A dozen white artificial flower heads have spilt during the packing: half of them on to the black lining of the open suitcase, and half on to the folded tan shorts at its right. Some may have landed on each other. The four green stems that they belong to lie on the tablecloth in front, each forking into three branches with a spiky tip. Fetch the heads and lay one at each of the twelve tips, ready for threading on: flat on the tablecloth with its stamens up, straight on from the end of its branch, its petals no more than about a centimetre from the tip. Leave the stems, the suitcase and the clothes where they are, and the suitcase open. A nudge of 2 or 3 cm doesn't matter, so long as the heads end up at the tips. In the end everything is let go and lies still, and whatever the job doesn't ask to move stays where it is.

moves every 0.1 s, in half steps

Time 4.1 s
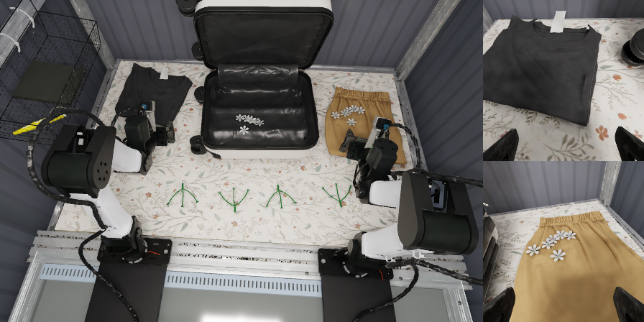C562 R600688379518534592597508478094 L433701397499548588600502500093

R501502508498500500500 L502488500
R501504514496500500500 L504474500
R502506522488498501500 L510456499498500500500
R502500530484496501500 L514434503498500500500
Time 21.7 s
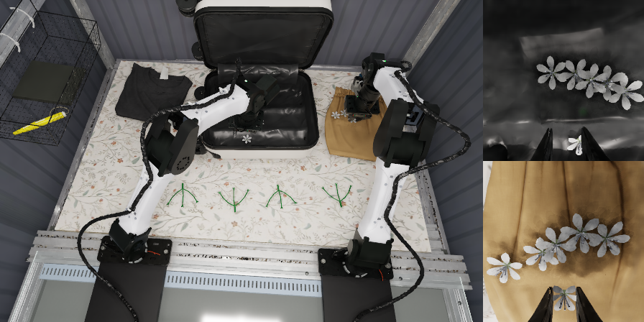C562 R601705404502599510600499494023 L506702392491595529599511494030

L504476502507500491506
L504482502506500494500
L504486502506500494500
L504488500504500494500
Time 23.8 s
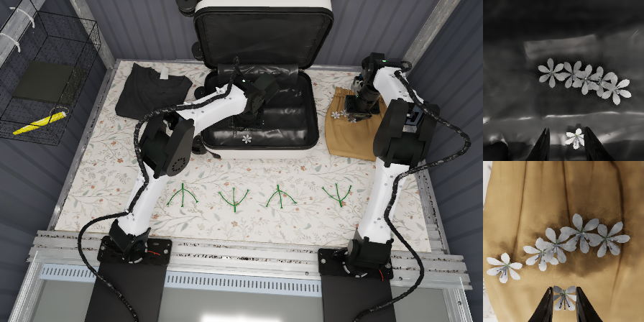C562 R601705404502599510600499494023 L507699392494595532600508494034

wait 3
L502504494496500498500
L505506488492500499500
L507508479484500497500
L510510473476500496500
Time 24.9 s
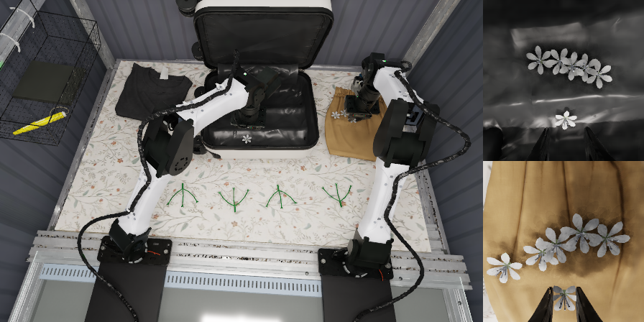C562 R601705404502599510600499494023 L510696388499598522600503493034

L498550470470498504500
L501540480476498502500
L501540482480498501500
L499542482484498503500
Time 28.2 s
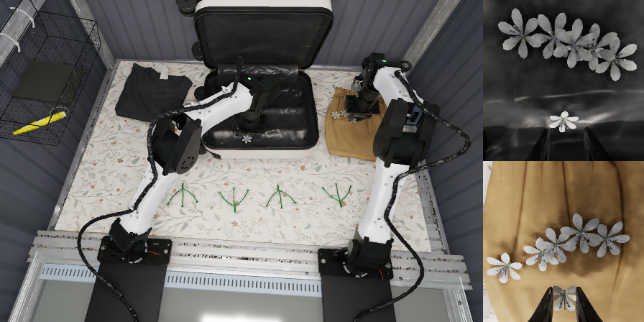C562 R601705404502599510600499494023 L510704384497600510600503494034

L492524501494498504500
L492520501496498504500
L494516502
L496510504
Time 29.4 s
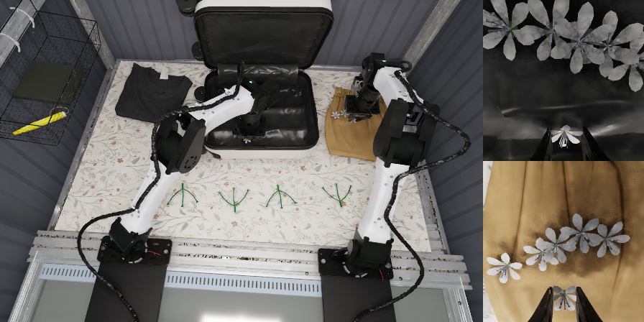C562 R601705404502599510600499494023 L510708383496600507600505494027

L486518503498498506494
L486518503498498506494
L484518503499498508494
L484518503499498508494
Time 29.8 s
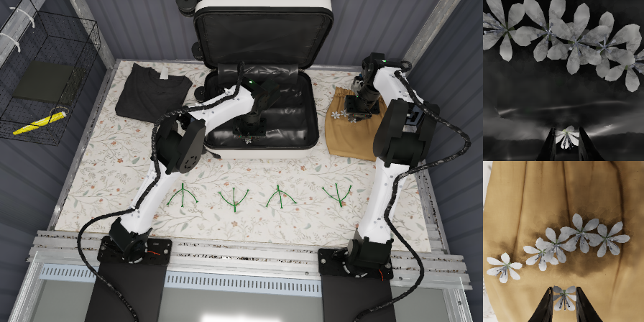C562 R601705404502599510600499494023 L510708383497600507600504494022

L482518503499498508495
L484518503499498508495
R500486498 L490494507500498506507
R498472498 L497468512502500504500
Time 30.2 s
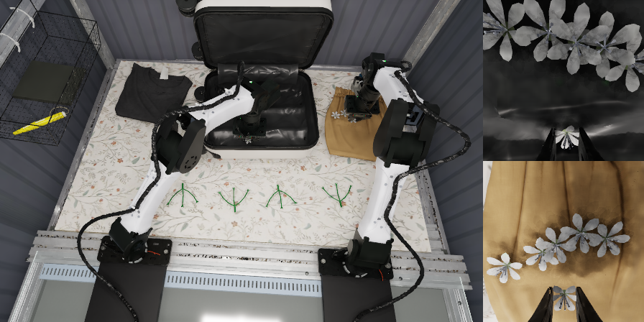C562 R601705403502600510600499494023 L510708383496600506600504494022

R489448489 L497470512
R483424483 L497474510
R470408474 L490488505
R459404467 L490494505
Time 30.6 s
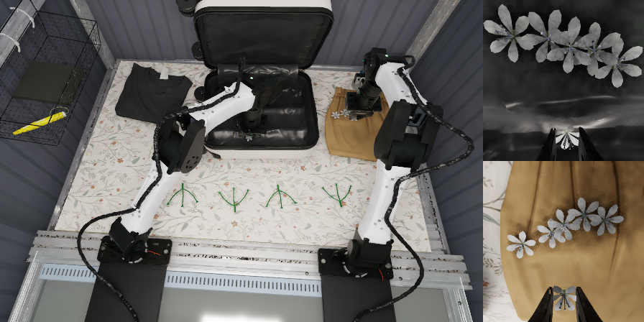C562 R598696401502599510600499495023 L511706384496600506600504494022

R457418461 L492494507
R452438449 L493492509
R449458438494504502500 L495494508
R447466432492506503500 L495492508
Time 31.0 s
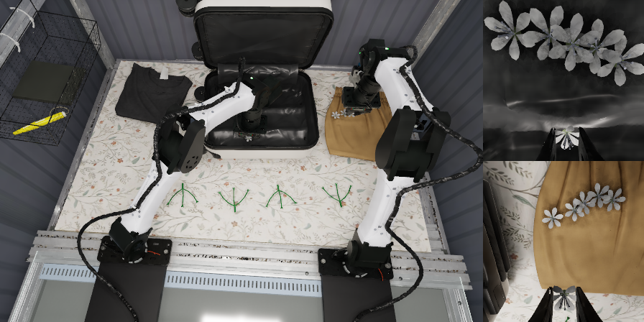C562 R590685394501599512600499495023 L510706384496600506600504494022

R462476451494506500500 L495494510
R462474453496508500500 L495494510
R458478449496510500500 L495492510
R449478436494510500500 L495492510
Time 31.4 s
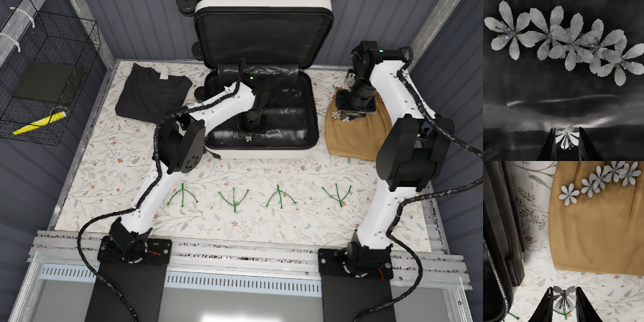C562 R583680386501599511600500493023 L510706384496600506600505494022

R460480453498508498500 L495492510
R460482451498508498500 L495494510
R458488447496510498500 L495492510
R449492436494512498500 L495494508
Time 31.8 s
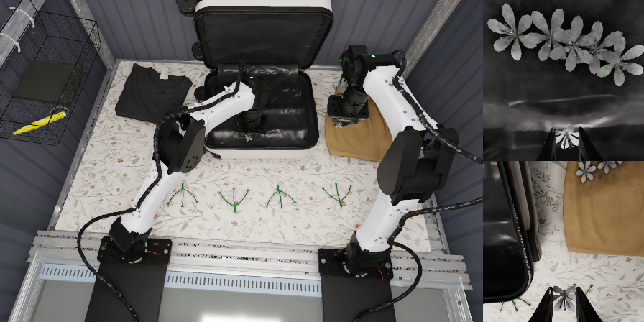C562 R575677378501599511600500491023 L510705384496600506600505494022

R460492453496510498500 L495496508
R462494453498510498500 L497496508
R460498449498512498500 L497496508
R451502437496514498500 L497496508
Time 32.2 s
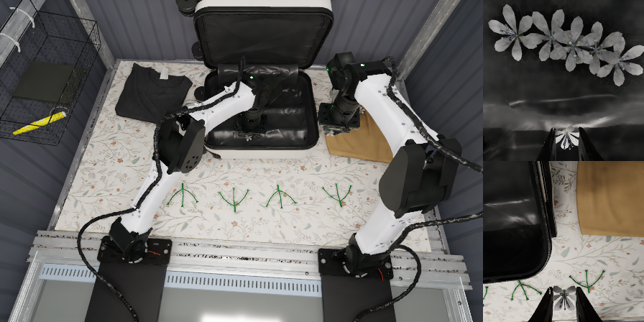C562 R567675369501600510599500488023 L510705384496600507600505494022

R459498455498510498500 L495496508
R461500455498512498500 L494498506
R460508451496514498500 L494498506
R453512437496516496500 L496498504
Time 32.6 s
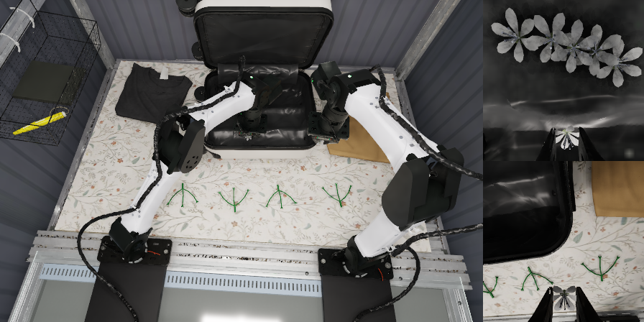C562 R559674361501600510599501485023 L510705384495600507600505494022

R463508455498512498500 L496498504
R465510456498514498500 L496498504
R463516455498514496500 L496498504
R452522443498514496500 L496498504
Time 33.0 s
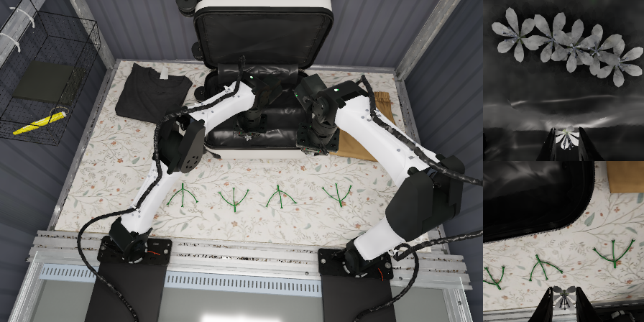C562 R551676352501600508598500482023 L510705384495600507600505494022

R459518459500512498500 L496498504
R463520463500514498500 L496498504
R461524463502516498500 L496498504
R450532451500514498500 L496498504
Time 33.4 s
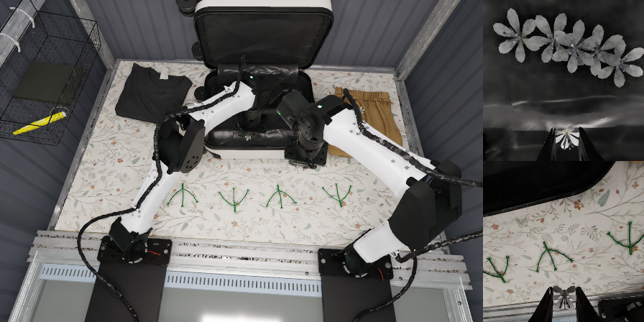C562 R544679344502600507598500479023 L510705384495600507600505494022

R461526463502512498500 L498500504
R464530469502514498500
R461536467502516498500
R453544457502514498500
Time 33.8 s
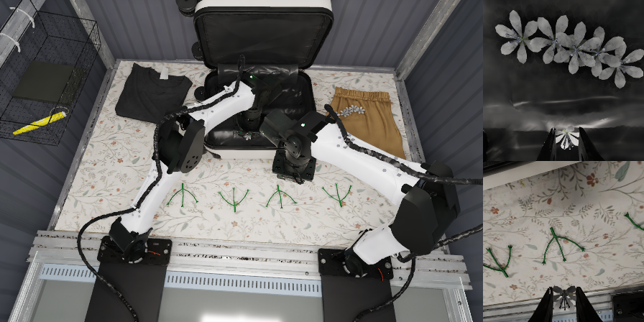C562 R537683336502600507597499476023 L510705385495600507600506494022

R464534471502510498500
R466540474502512498500
R464550473502514498500
R466558470502512496500
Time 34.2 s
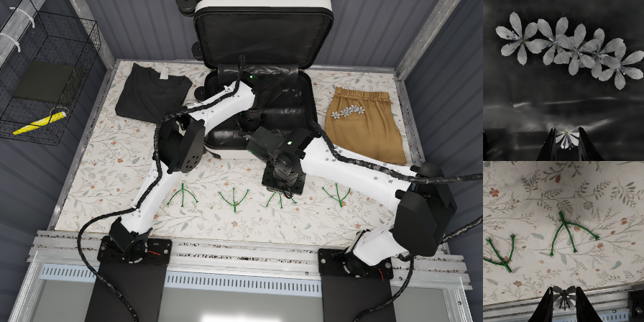C562 R531688329501600507596501474023 L510705385495600508600506494022

R466562470500510496500
R471560482500510496500
R475556486502510496500
R483544491502508496500
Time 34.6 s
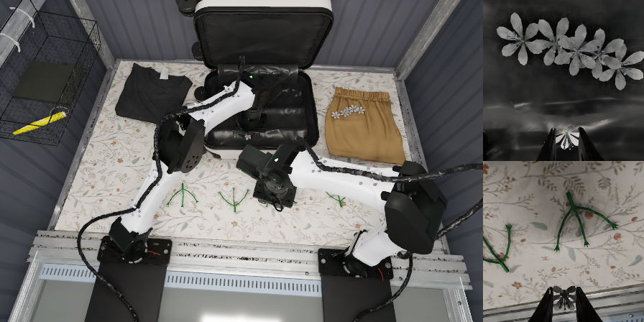C562 R526695325501600507596501471023 L510705385495600508600506494022

R487538493502506496500
R490536497500504494500
R492538495499502492500
R496540494499502492500
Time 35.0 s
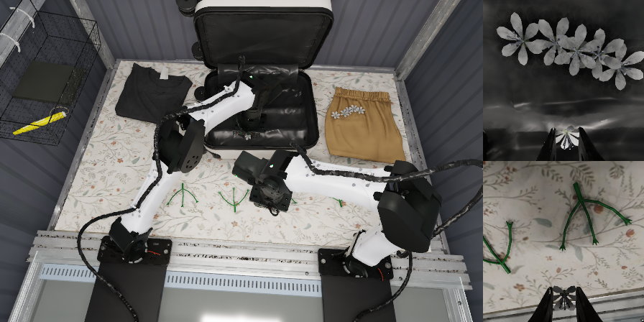C562 R524698323500600507595502470023 L510705385495600508600506494022

R498536494499502492500
R500534496499502492500
R498532496499502492500
R500534496499502492500
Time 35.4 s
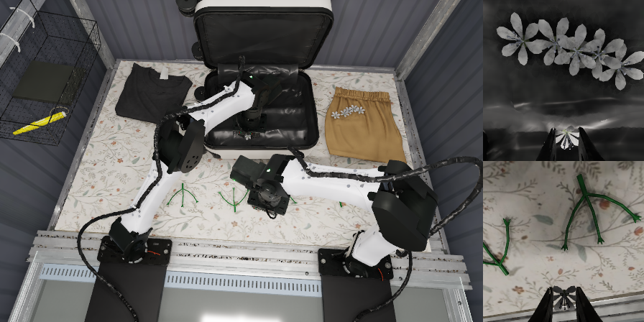C562 R523700322500600507595502469023 L510705385495600508600506494022

R502530496499502492500
R504526498499500492500
R506522500499500492500
R506522502499500492500
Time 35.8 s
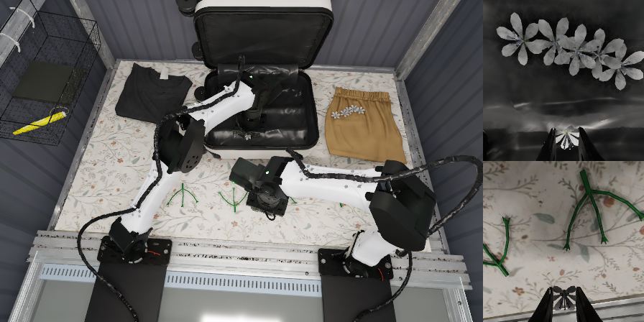C562 R522701322500600508595503469023 L510705385495600508600506494022

R508520499499500490500
R508520499499500490500
R508520499499500490500
R508520499499500490500
R508520499499500490500
R510520499499500490500
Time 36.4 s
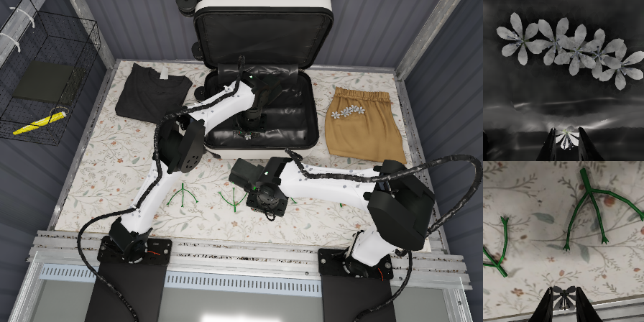C562 R522702322501600507595502469023 L510705385495600508600506494022

R508516501499500492500
R506508502
R504504504
R504504504
R504504502
R504504502
R504504504
R504504504
R504504502
R504504502
R504504502
R504504504
R504504504
R504504502
R504504502
R504504502
R495512508502500500500
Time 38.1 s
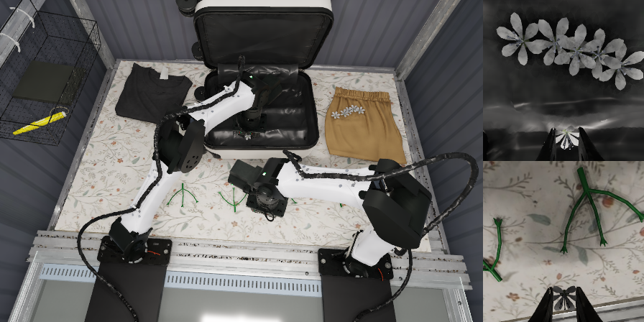C562 R522703322502600507595500469023 L510705385495600508600506494022

R487520515502500502500
R489530515
R493536513
R498536506
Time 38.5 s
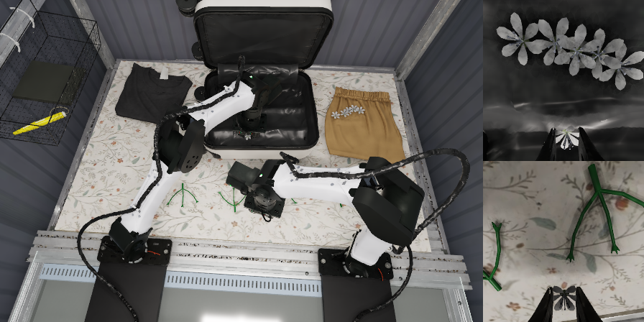C562 R521707323502600508595500469023 L510705385495600508600506494022

R500534506
R500530504500500498500
R500526506
R502522504
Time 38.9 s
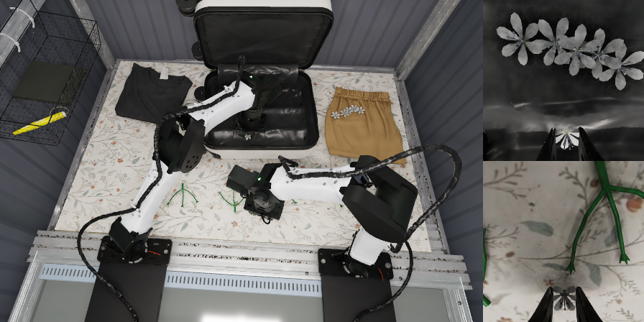C562 R521712322503600507595500469023 L510705385495600508600506494022

R506518502
R504512502500500498514
R502508504500500498512
R502504504500500498507
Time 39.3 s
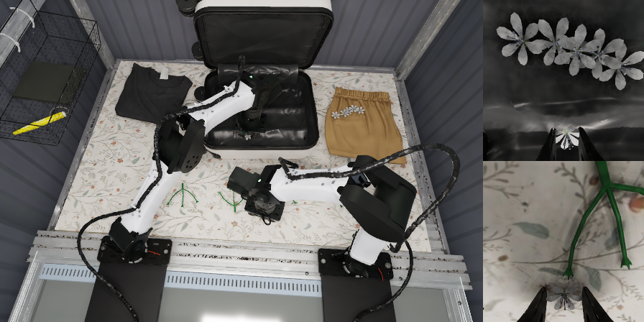C562 R522713322503600507595499469035 L510705385495600508600506494022

R500504506
R500504504
R500504504
R502488506 L500486500
R502474506 L498474498
R511448517 L494452494
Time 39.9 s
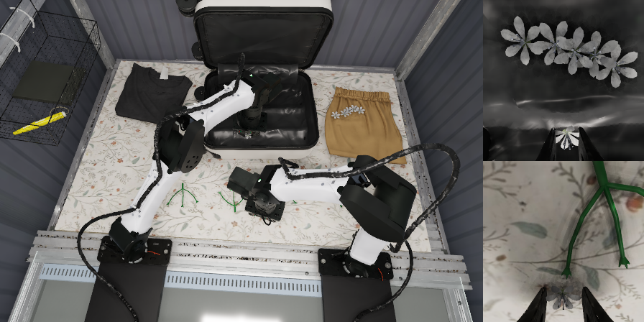C562 R522712322504600507595498469035 L510703385495600508600505494022

R516424529502498500500 L489440489
R530398550504494502500 L480418479
R545384563504488502500 L474396474
R562384576504482498500 L459376459500502498500
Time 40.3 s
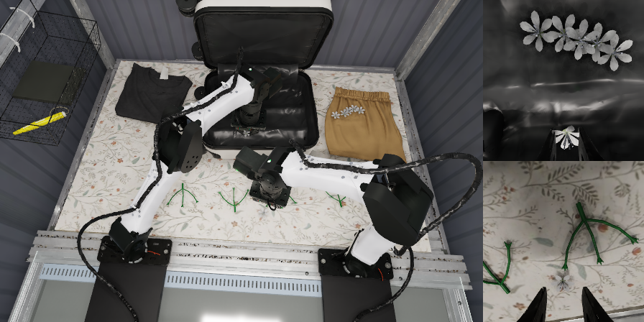C562 R525699330501600509595502469035 L508696383493600505600508494022

R574390581504476496500 L446356448502504496500
R571408573502472494500 L440370440502506494500
R567424561502470494500 L437400434500506496500
R558432554502470496500 L439436434496508498500
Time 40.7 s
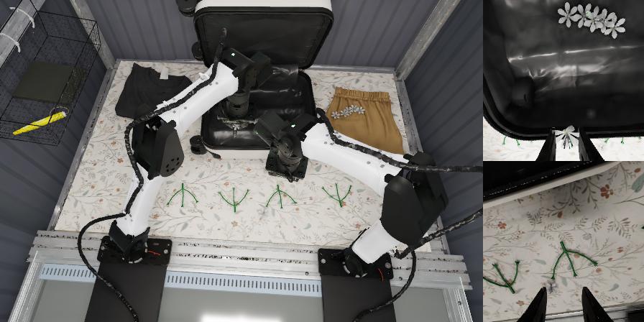C562 R535687343502599510597501475035 L500678376495600507599506492022

R541448537502476498500 L458464451496506498500
R539448543502476500500 L460474453496506496500
R542450549504476500500 L460474451498508494500
R547446563504476502500 L454472441497508492500
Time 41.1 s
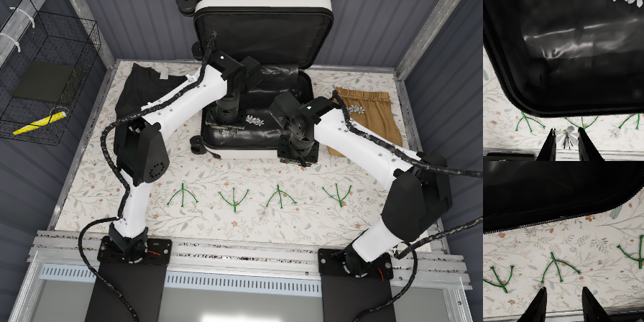C562 R542681351502599512599500483034 L492677368492600503599508489022

R538458551502480502500 L467470456501506490500
R536466550500478500500 L467476458503506490500
R538472551500476500500 L465488454501508492500
R543468563500476502500 L454496445499508492500
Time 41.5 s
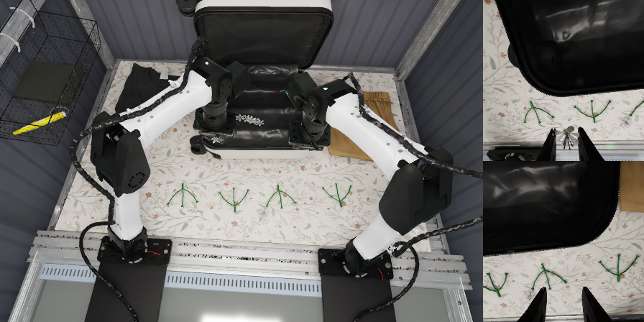C562 R550676360502599514600500490034 L485675361493600503599507486022

R534472552502480504500 L467490456501508492500
R532474552502478504500 L467494458501508490500
R534478554500476504500 L465502454501508490500
R539476569502476506500 L452512441499510492500
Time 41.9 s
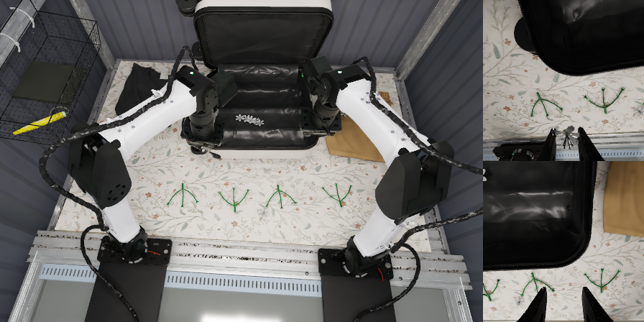C562 R557673369501599515600499497034 L478676354494600502598506483022

R534482556502480506500 L465506454499508492500
R532486554502480506500 L467508456501508492500
R534488558502478506500 L467516456501508492500
R539488573502478506500 L454526443499510492500
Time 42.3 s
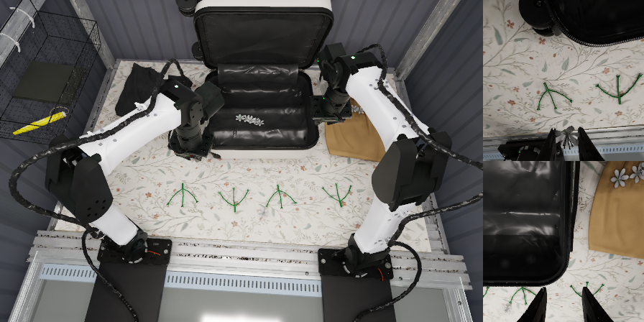C562 R564672379500599516600499503034 L471678347495600501598506479022

R534492558502482506500 L467516456499508492500
R534500554502480506500 L469518460501508492500
R532504554502480506500 L469526458499508492500
R537506569504478506500 L458536445497508492500
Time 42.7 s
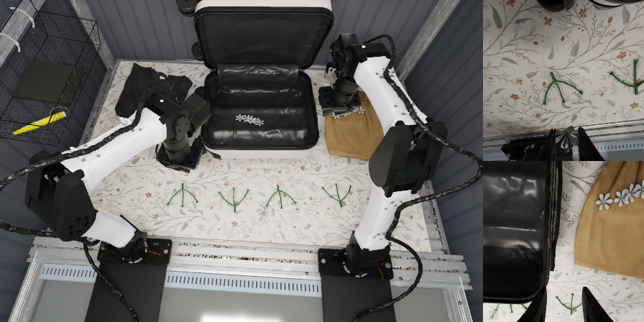C562 R571674388499599516600499510034 L464682341495600500597505476022

R532506558504484506500 L469526456499508492500
R532516554504484506500 L473526462501508492500
R530522554505484508500 L471534462499508492500
R535528568507484508500 L462544453498508494500
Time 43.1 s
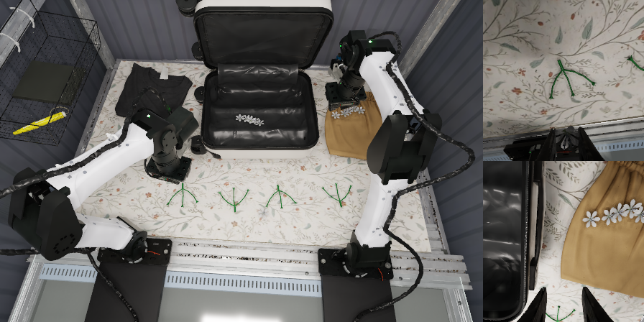C562 R578678396499599515599499515034 L457686334496600500596504474022

R528524556505486508500 L473534462500506494500
R526534554507488508500 L477534466502508494500
R520540553509488507500 L477538466501508492500
R520542557509490507500 L473544464500506494500
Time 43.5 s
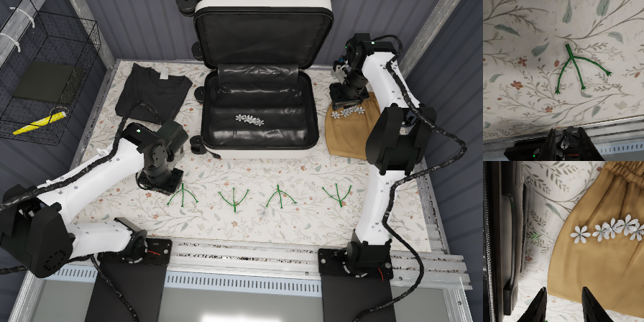C562 R583686402498599513598500518034 L452691329496600500596504471022

R520550555509492507500 L475544464500506494500
R518548549511494507500 L484542471500506494500
R513540541511496507500 L486540475500506494500
R504526532509496507500 L495528484502504494500
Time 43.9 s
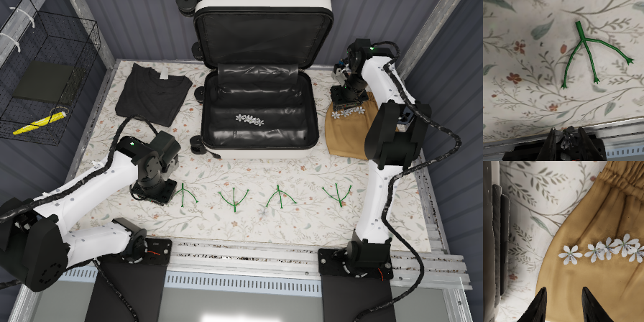C562 R586694407498599515598499519034 L448697324496600498595503469022

R502528524507496508500 L497526486502502494500
R501532518505496508500 L499524490502502494500
R503532516503496508500 L497526486500502494500
R503530516502496506500 L499524486500502494500
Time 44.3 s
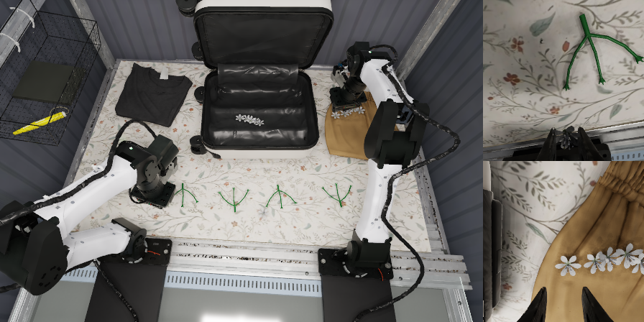C562 R587698409497599516598499520034 L447700323496600499595503469022

R503526514502498506500 L499522488502502494500
R501522512502498506500 L501520490502500494500
R501522510502498506500 L501520492500500494500
R501524510502498506500 L503522492
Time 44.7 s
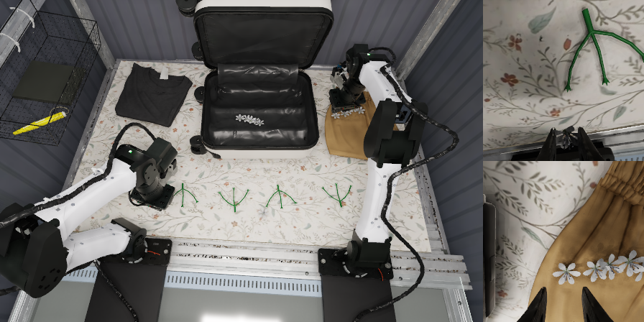C562 R587700409497599517598499520034 L446701323497600499595503469022

R503526508500498506500 L503520492
R503520508500498506500 L503518490
R503514508502498506500 L503514490
R501508508502498506500 L503512490
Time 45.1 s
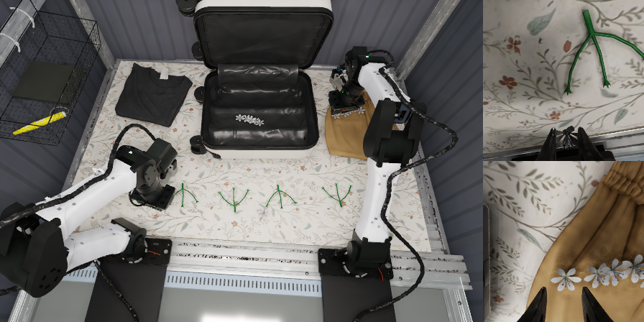C562 R587702410497599516598499520034 L446702323497600500595503469022

R500506506502498506500 L503512488
R500504506502498506500 L503512488
R500504506502498506500 L503512488
R500504504502498506500 L503510488
R500504504500498506500 L503510488
